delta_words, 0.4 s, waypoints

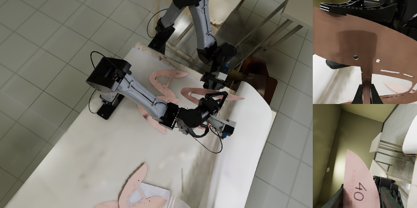R 243 521 193, 81 -2 58, 12 98 -14, 55. L 216 586 223, -38 1 -92, -92 -5 38, 13. Camera 787, 0 95 31, 100 0 0

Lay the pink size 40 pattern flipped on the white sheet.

R down 1 tipaway 0 close 17 L down 1 tipaway 0 close 7
